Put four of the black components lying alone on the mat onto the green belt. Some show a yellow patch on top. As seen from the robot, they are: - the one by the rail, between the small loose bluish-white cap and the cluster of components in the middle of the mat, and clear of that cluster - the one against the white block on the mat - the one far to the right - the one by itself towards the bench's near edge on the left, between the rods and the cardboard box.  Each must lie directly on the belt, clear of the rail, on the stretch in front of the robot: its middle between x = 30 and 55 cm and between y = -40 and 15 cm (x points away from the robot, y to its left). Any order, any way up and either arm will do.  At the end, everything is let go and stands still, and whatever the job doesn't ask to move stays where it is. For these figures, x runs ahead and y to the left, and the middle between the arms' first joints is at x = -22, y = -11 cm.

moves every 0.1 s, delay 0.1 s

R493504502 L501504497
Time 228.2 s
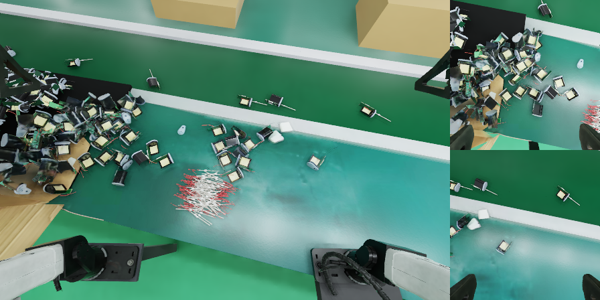C566 R589558307501587549600500499094 L412558307502588547600499498094

R487509503500501500500 L502509495
R476516506500506500495 L504516490500501500495
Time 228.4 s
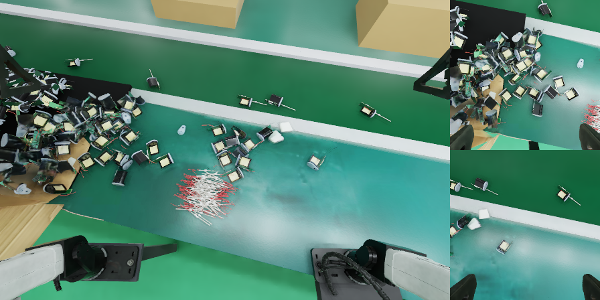C566 R588559307500588548600500500094 L412559307502589546600499498094

R470518507502511500495 L505517486502501501495
R473513507504514500500 L505513486504502501500
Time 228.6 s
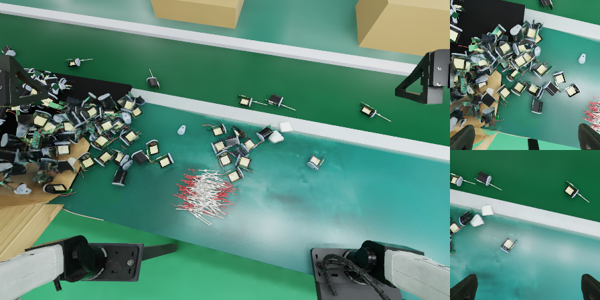C566 R582564307500589545600500500091 L413564305502590544600498499091

R476511508505518500495 L506514487505503501494
R477512510506521499495 L507518488505504501495
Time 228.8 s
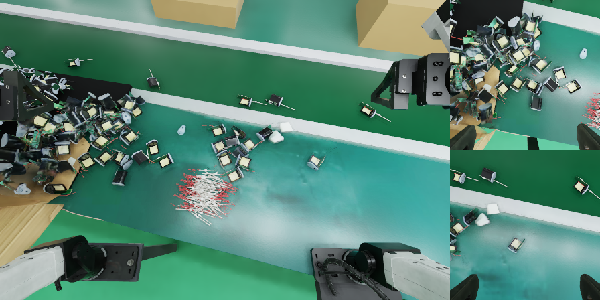C566 R576568308501590544600500497089 L414567302502590544600498498089

R473516511506522499500 L508523487504504501500
R485510509505519500500 L507513492504504501500
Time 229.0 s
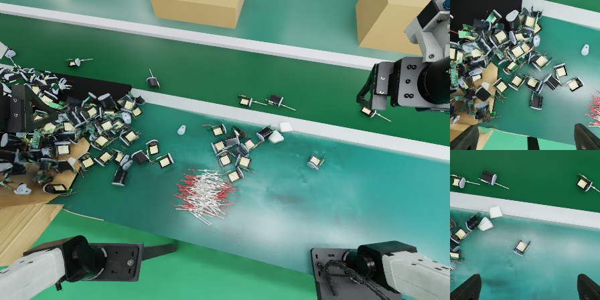C566 R572570309504590544600499493085 L414570300502590544600498498085

R487511511505520500495 L507512493505505501495
R484516512504521499495 L506515493505505501495
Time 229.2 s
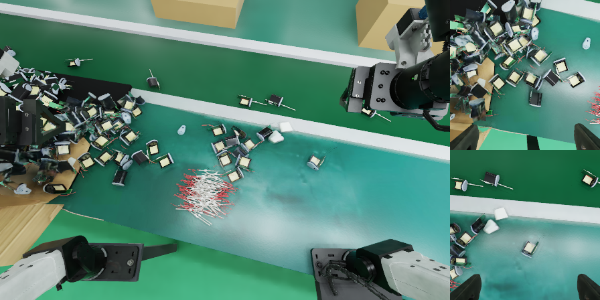C566 R566573309508589545599499484084 L415575297503590544600498497084

R473524511502520499500 L508524487504505501500
R482518509502516499500 L507514492504505501500
